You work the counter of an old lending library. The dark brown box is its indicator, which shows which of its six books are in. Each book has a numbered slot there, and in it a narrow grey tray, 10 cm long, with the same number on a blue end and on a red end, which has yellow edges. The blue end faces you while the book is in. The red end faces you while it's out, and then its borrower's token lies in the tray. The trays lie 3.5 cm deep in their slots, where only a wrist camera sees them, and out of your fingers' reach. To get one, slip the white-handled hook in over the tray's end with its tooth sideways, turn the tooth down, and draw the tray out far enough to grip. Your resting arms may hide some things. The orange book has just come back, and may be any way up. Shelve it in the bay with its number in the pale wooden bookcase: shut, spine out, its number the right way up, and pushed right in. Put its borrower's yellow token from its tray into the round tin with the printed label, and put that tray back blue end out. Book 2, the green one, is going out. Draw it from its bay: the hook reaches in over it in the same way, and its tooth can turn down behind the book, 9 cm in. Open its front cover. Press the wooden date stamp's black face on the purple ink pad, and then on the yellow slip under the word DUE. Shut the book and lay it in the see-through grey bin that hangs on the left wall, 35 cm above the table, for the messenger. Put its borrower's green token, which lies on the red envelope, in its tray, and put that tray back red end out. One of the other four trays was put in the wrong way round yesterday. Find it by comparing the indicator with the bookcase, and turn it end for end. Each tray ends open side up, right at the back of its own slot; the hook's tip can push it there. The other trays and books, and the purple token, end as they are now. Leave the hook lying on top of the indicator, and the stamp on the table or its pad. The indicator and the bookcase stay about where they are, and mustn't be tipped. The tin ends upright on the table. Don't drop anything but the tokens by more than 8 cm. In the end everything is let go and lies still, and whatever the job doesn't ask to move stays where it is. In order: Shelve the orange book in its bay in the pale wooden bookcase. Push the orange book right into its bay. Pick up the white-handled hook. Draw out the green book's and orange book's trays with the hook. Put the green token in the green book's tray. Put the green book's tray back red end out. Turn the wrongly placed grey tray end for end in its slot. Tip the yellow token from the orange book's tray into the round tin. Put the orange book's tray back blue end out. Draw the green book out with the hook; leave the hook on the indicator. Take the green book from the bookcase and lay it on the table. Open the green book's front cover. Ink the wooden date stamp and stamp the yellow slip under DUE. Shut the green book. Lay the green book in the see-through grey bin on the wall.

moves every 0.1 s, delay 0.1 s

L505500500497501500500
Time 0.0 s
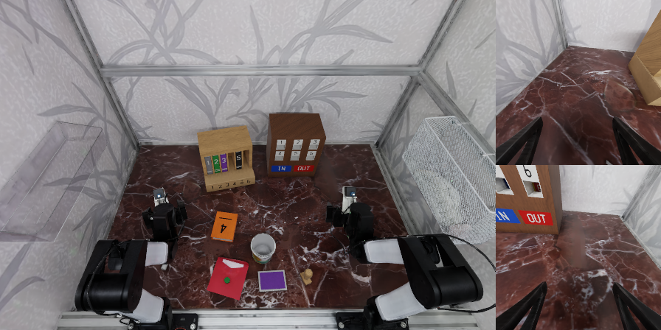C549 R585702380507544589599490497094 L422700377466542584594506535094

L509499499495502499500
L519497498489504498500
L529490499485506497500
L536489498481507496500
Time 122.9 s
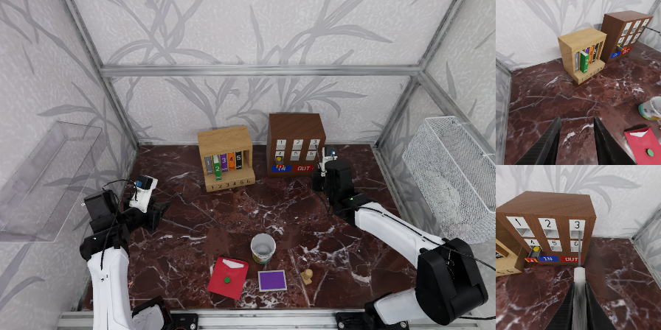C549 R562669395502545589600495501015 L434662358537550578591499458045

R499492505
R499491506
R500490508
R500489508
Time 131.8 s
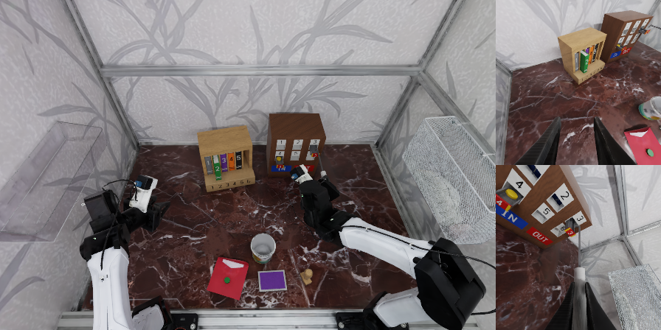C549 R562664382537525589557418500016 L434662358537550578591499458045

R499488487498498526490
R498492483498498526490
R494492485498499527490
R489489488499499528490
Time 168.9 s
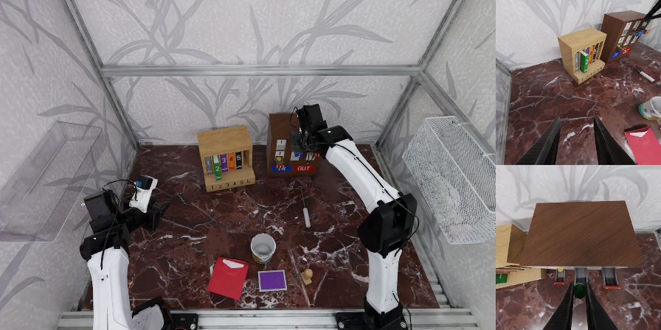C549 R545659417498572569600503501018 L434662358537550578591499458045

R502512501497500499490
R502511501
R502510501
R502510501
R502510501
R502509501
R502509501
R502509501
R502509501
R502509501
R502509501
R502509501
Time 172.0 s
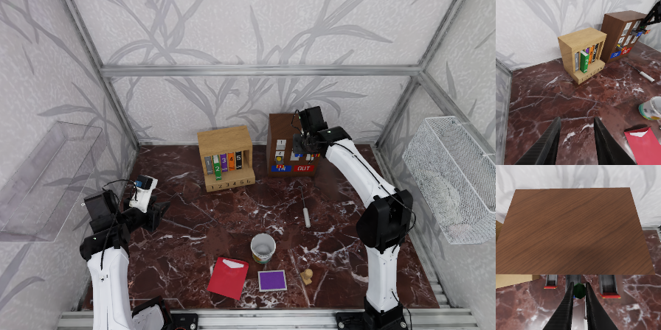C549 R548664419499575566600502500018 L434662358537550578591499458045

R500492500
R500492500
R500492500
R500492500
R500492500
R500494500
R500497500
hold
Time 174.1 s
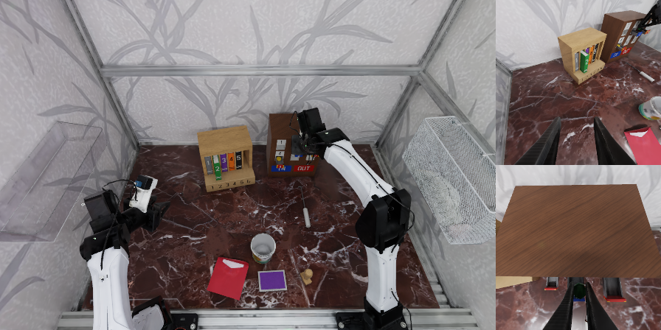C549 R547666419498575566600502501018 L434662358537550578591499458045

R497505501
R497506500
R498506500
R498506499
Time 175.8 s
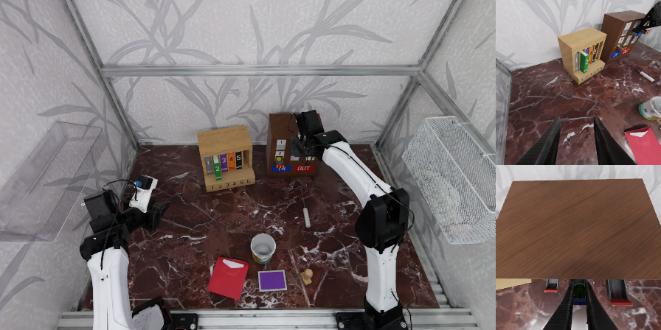C549 R546668420498575567600502500018 L434662358537550578591499458045

hold
R500498500
R500498500
R500498500
R499498500
R498498500
R498497500
R497497500
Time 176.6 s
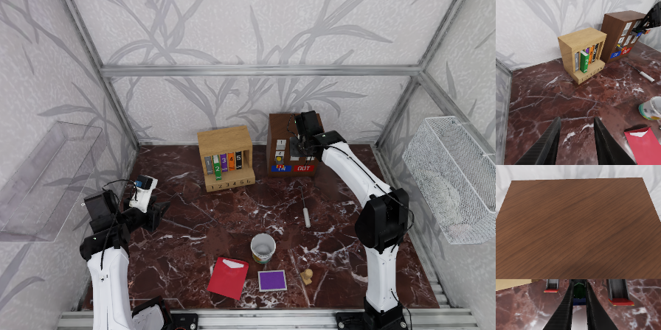C549 R546668420499574567600502500018 L434662358537550578591499458045

R498497500
R499497501
R500497501
R500498501
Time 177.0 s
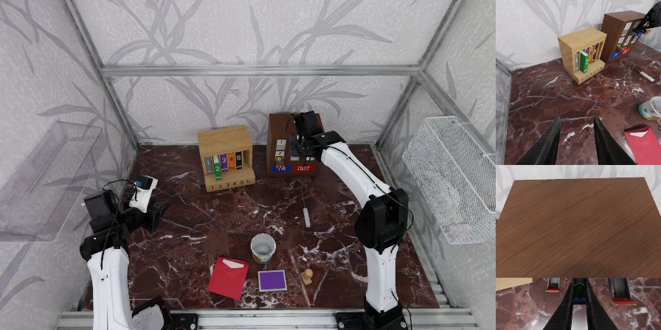C549 R545668420499574567600502500018 L434662358537550578591499458045

R500497501
R500498501
R500497501
R500498501
R500498501
R500497501
R500497501
R500497501
R500498501
R500497501
R500497501
R500497501
R500498501
R500498501
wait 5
R501502500
R501502499
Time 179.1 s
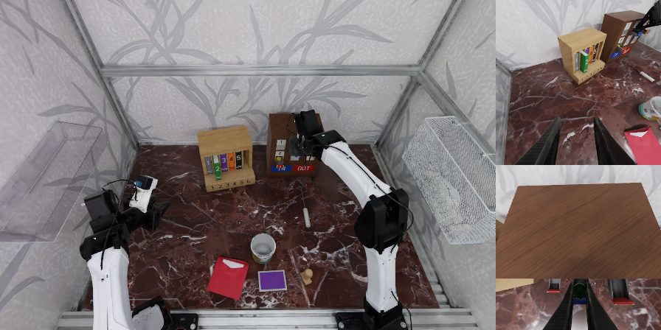C549 R545667420499574567600502500018 L434662358537550578591499458045

hold
hold
hold
R501500500499500500519
R501500500499500500519
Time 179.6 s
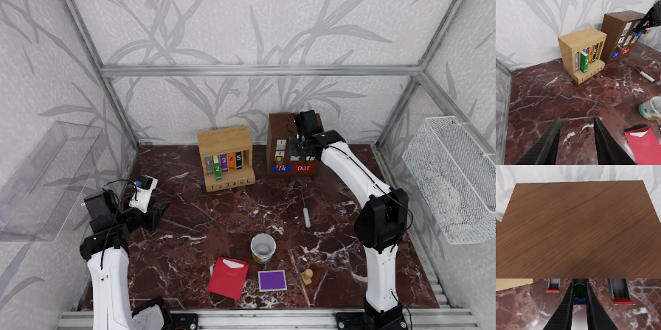C549 R545668420499574567600502500018 L434662358537550578591499458045

R500500500499500500516
hold
hold
R500502500
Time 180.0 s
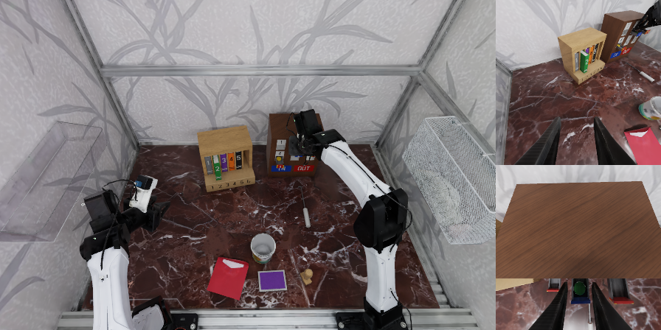C549 R545667420499575567600502500035 L434662358537550578591499458045

R500497497 L508500503501499500508
R500492494 L516500506501498500508
R501485490 L527501511503496499500
R500477485 L533500515504493499500
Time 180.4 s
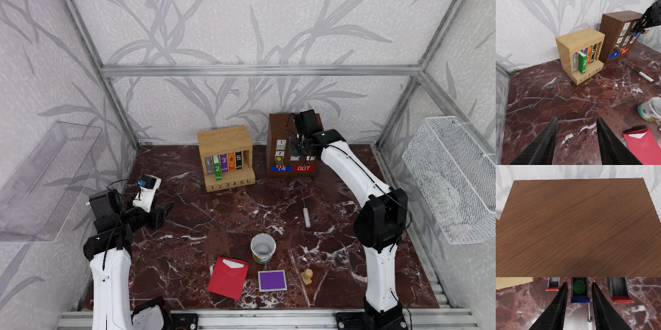C549 R546668419499576565600501500035 L440662359538550578590499456052

R500471483 L531499518505490498500
R503468478503499501500 L528496522506487498500
R507466474505498502500 L526495524506485498500
R511467471506498502500 L527495525507485497500
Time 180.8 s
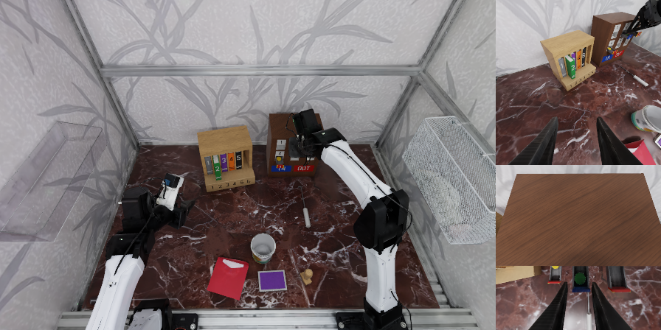C549 R546665414499577564600501500035 L455663362538548579590500457052

R509473478506498502500 L516496522506486498500
R512483479507496502516 L515497523506485497500
R516494476508493502516 L519495523506485497500
R521499469509491502509 L529496524507487497500
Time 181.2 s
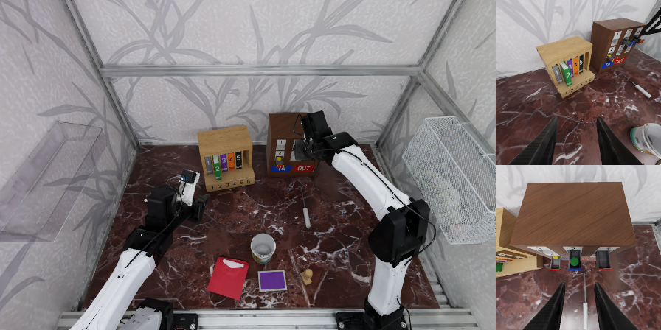C549 R549663405498576565600501503050 L465664367533545583593500463052

R516489480510492503500 L521494519507489497500
R515483484514492504500 L519489521508487497500
R515486482515490505500 L523485522509487496500
R521497472513489504500 L532486524509488496500
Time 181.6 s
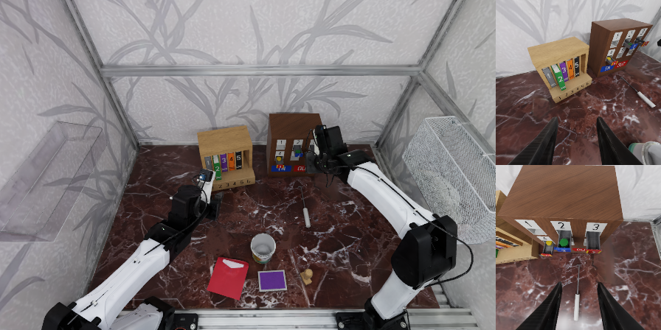C549 R556665398494573568600502507051 L474667370529544585594501467052

R516493479511490503500 L524485521509490496500
R513489482513489503500 L522482521510489495500
R513492480514488503500 L525481522510488494500
R518499470513487503500 L534482524510488494500
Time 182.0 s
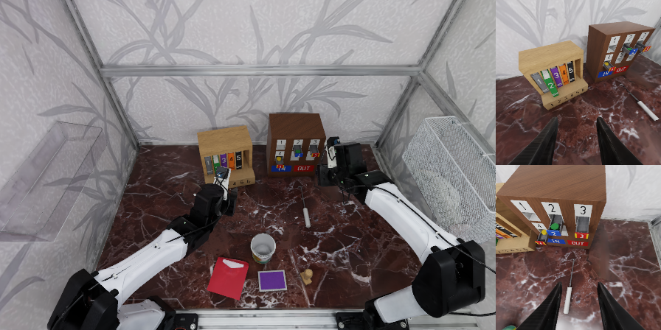C549 R564668388487568572599503515051 L485667376524540588596501473052

R514495478511490502500 L527485518508490495500
R511492479512489502500 L524486518508490495500
R511495478513487502500 L526486519509489495500
R517503469512486502500 L535487522509489495500
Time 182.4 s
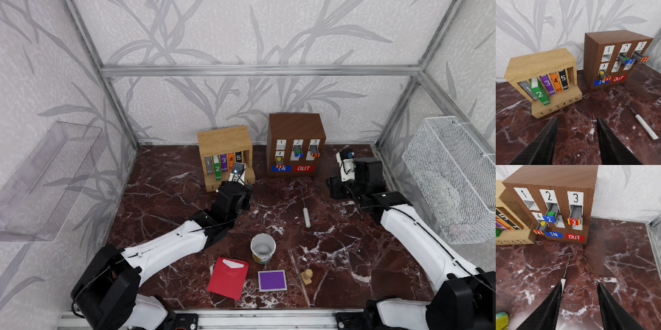C549 R571670380481563576598503521051 L496666381520536591598501478052

R513499476511488502500 L528490516507492496500
R509497477512487502500 L525490516507491496500
R510498475512486502500 L526488517507490495500
R514504467512485501500 L535489520508490495500
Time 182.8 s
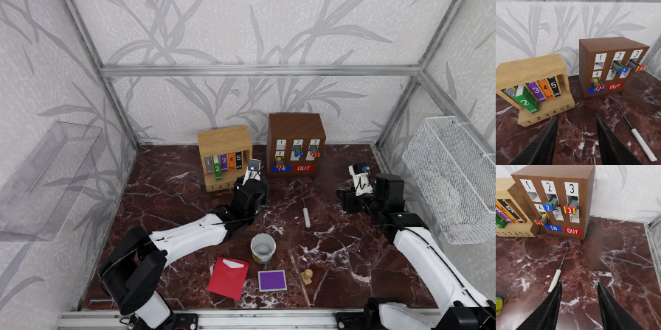C549 R579673372476558578596504527051 L507666386516531594599500483052

R510501473511487501500 L529494514506492496500
R502499477510485501500 L527496513505491497500
R500500479510485501500 L528495515506490497500
R502503476509485501500 L536494518506490496500
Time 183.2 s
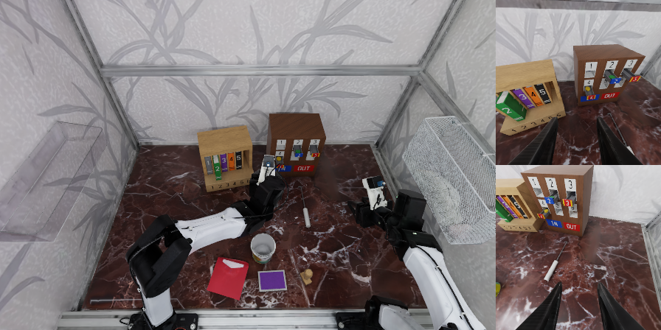C549 R586674365471553580595503532051 L517665390513527595599499487052

R500503480508488500500 L527498512505492498500
R493500485506489500500 L526500511504492498500
R490500489505490500500 L527500513504491498500
R491502489504492501500 L535499516505491498500
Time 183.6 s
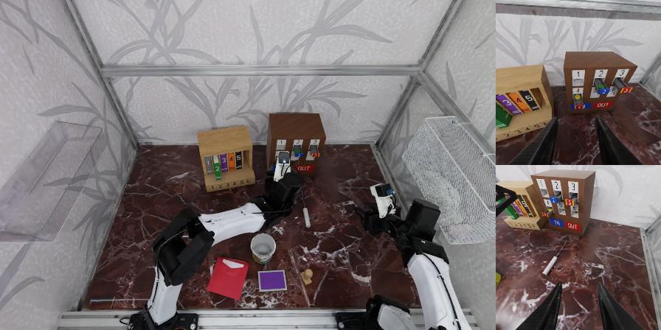C549 R589675361466548581592501538051 L529663395508521597600496492052

R493503490503493501500 L527504510503493499500
R493503491502495501500 L523510510501493502500
R492501493502495501500 L519511512501493502500
R492502494501496501500 L520510515501493502500
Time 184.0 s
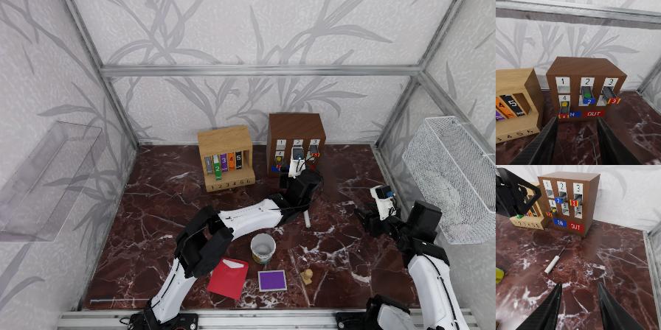C549 R589675360465547581592500540051 L540663400505517598600494496052

R493502494501496501500 L515513510500494503500
R493502494501496501500 L509516508499495505500
R493502494501496501500 L505516508498496505500
R493501494502496501500 L503516508498497505500
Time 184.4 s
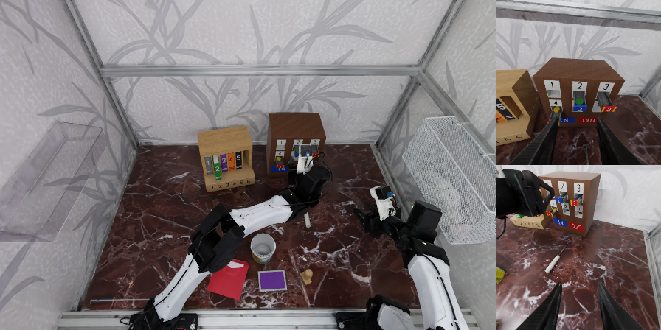C549 R589675360464547581592501540051 L544665404502517599600494499052

R493501494502496501500 L502516508498497505500
R493501494502496501500 L501516507498498505500
R493501494502496501500 L501515506499498505500
R494501494502496501500 L500514507499498505500
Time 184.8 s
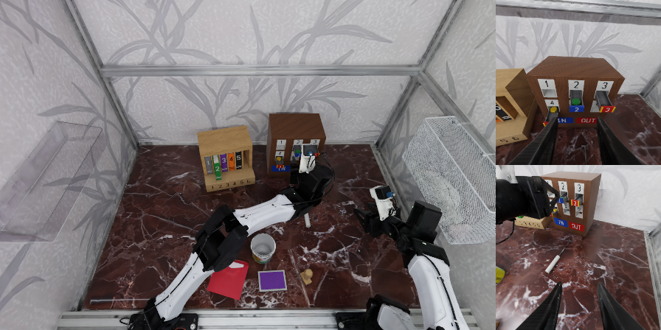C549 R589675360464547581591501541051 L546666405502517598600495499052

R494501494501497501500 L499514509499498505500
R494502494501497501500 L498514510498498505500
R494501495501497501500 L497513508498498504500
R494501495502497501500 L497512506498498504500
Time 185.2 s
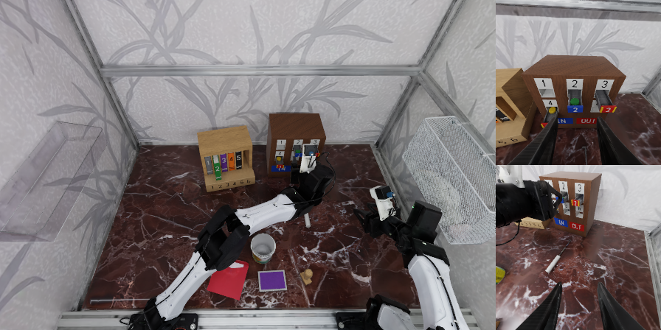C549 R589675360464547580591501541051 L546668406501518598600497499052

R494501495502497501500 L498511504499499504500
R494501495502497501500 L499510504499499503500
R494501495502497501500 L499510504499499503500
R494501495502497501500 L499511504499499503500
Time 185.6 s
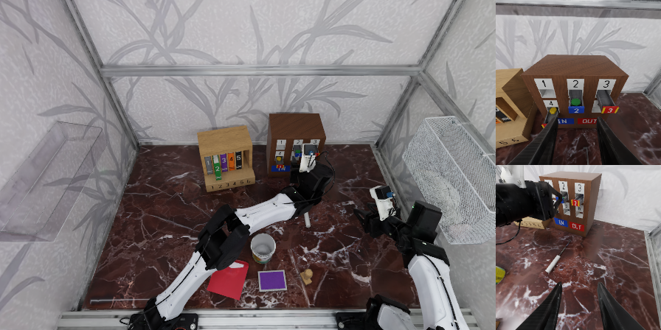C549 R588675359463547580591501541051 L546668406501518598600498499052

R495500496502497501500 L499510504499499503500
R497499498 L498510504499499503500
L499510504499499503500
L498510504499498503500
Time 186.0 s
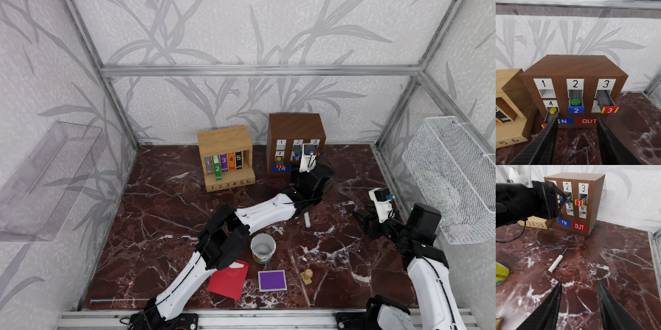C549 R587676358461546580590502543051 L546668406501518598600498499052

L498510504499498503500
L498510504499498502500
L498511504499498503500
L498511504499498503500
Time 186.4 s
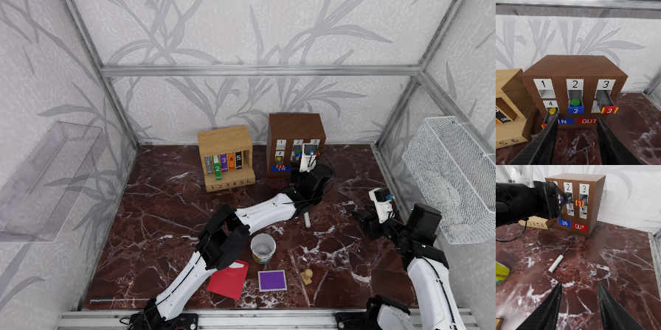C549 R587676358461545580590501543051 L546668407501518598600498499052

L498511503499498503500
L498511503499498503500
L497510503499498502500
L498510503499498502500
L498510503499498502500
L498510503499498503500
L498510503499498503500
L498510503499498502500
L498510503
L498510503
L498510503
L498510503
L498510503
L497509503
L497506503
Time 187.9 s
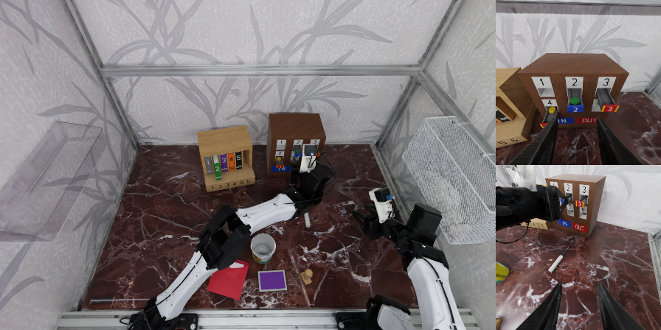C549 R587675358461545580590501543051 L547670407501519598600499499052

L497501502
L497498501
L497498501
L497499501
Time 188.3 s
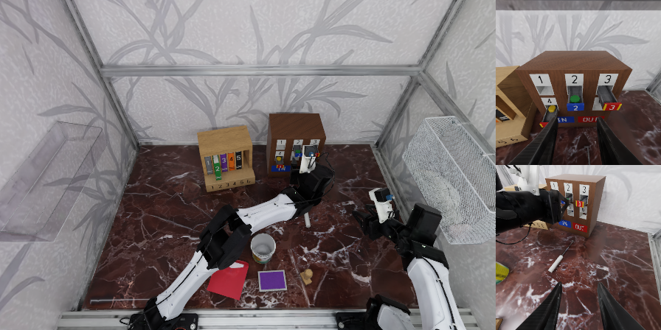C549 R587675358461545580590501543051 L546671407501520598600500499052

L497499501
L497499501
L497499501
L497499501
L498499501
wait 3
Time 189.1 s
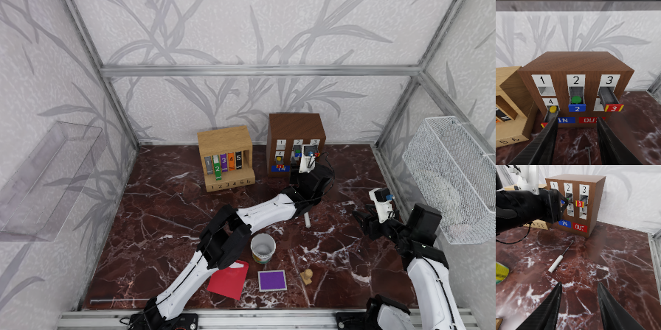C549 R587675358461545580590501543051 L546670407500519598600500501052

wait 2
L500501503
L500501505
L500501505
L499502507
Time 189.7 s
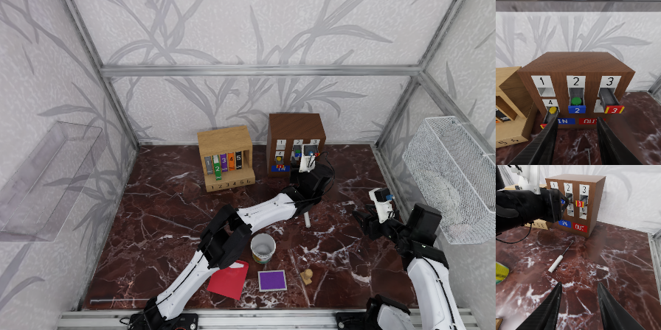C549 R587675358461545580590501543051 L546671409499519598600500501052

L500502507
L501503508500500501500
L502503509
L502503509
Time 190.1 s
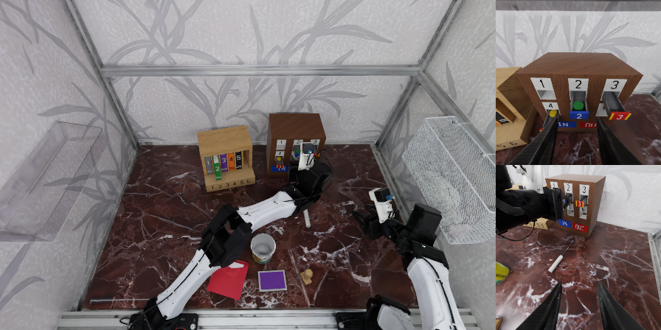C549 R587675358461545580590501543051 L545671411497518598600499503052

L501503507
L501503506
L502502507500501501500
L504502508
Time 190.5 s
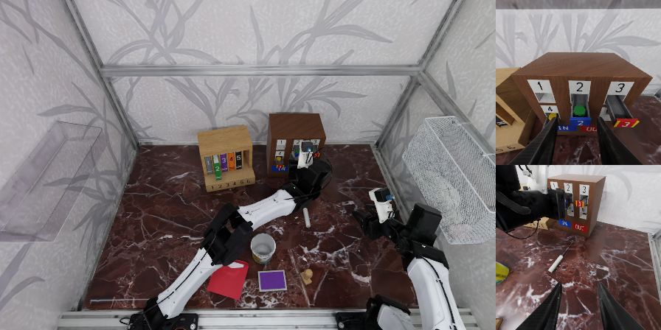C549 R587675358461545580590501543051 L545671414496518598600499504052

L504503508
L503504508
L502504507
L503503506
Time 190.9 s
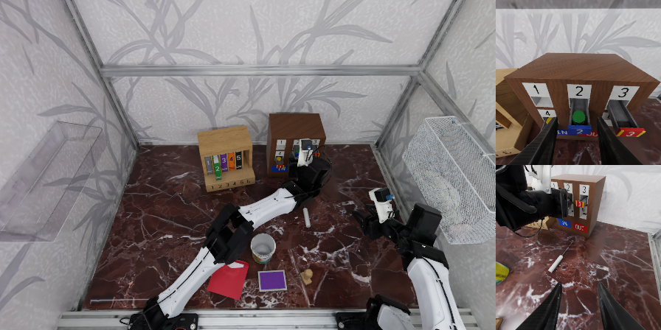C549 R587675358461545580590501543051 L545672417495517598600499505052

L503503503
L504502501
L505502500
L505502500
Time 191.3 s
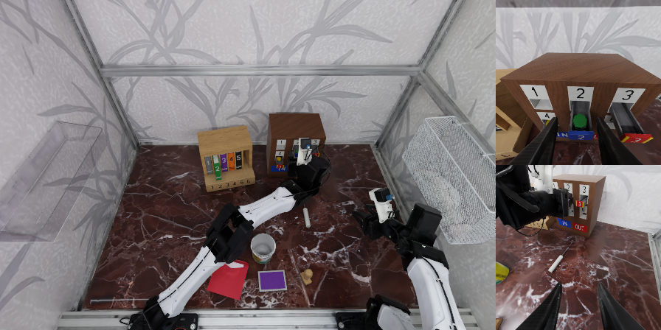C549 R587675358461545580590501543051 L544672417495518598600500505052

L505501500
L504501500
L504501500
L504502500
L504502499
L504501499
L504502500
L504502500
L504501499
L504501499
L504502499
L504502500
L504502500
L504501499
L504501499
L504501500
L504501500
L504501500
L504501500
L504501500
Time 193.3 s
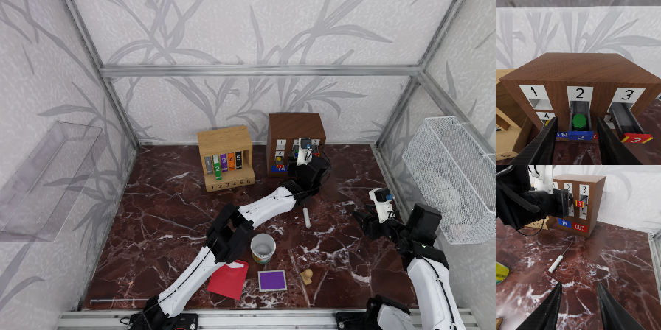C549 R587675358461545580590501543051 L545672418495518598600500505052

L503501500
L502501500
hold
hold
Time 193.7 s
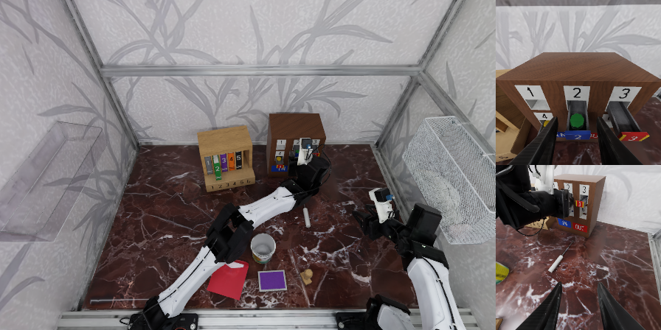C549 R587675358461545580590501543051 L545672418497518598600500503052

hold
L500500499500500499460
L500500500500499499460
L500500500500499499466
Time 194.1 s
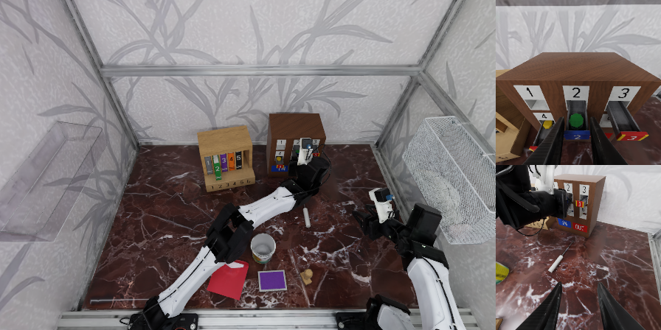C549 R587675358461545580590501543051 L546673418497518598600500503031

L500500500500499499473
L500500499500499499473
L500500499500500499473
L500501495
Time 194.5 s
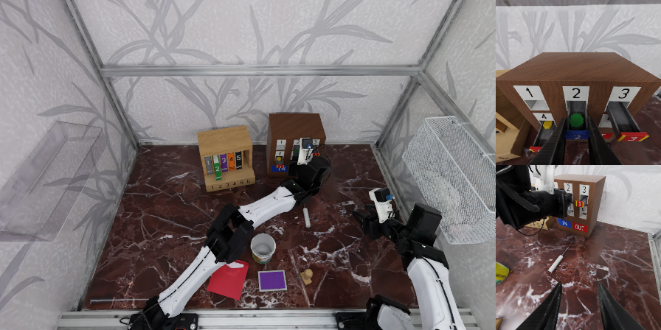C549 R587675358461545580590501543051 L546672418497518598600500503028

L500501490
L501501479
L501501468
L499501459498499502490
L500501453498498502490
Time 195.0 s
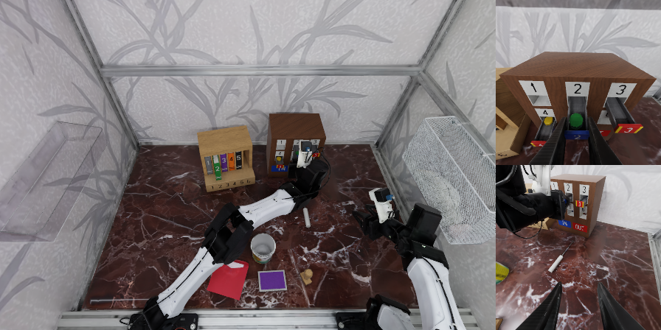C549 R587675358461545580590501543051 L545673413498517599600498502028

L500500454498498502490
L500499457
L499498467
L498497475
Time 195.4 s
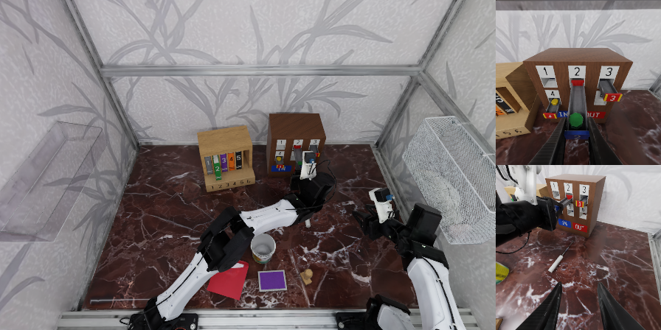C549 R587675358461545580590501543051 L546674401497518598600501503028

L495496481500502500490
L492487484501504498490
L488479481503511496490
L490469477504518493490
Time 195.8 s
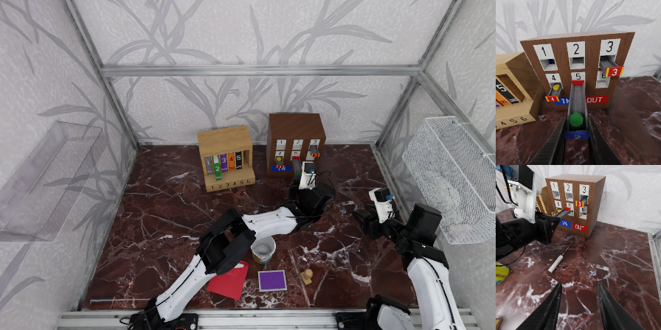C549 R587675358461545580590501543051 L545682397498523597600507500028

L490464473505523491490
L492461474506526490490
L492464475506528490490
L492468475506529491490
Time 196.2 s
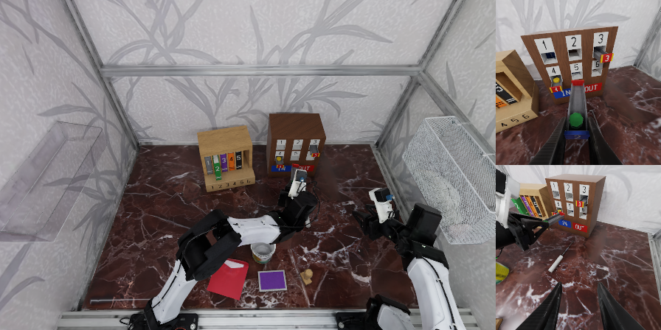C549 R587675358461545580590501543051 L538682388522525594597506476028

R496500500500497500500 L493471473506530491490
R492499499500494500500 L495471471506531492490
R484498499501487501500 L495470469506532492490
R476496498502481502500 L495470468506532492490
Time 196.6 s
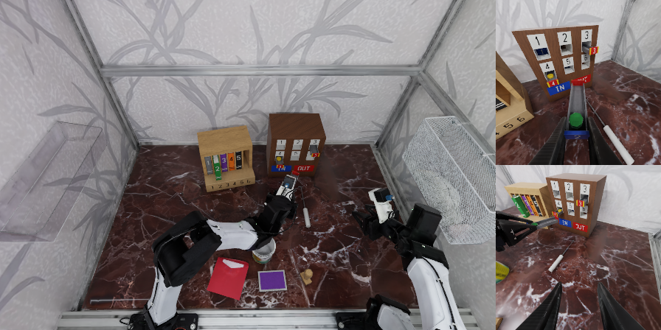C549 R587676358460546579589501545051 L534683382543527586589504454028

R469491498504476503500 L494471467506532492490
R464486498506472504500 L494473466506532493490
R462484498507470504500 L494475464506533493490
R462485497506470504500 L494476462506533494490
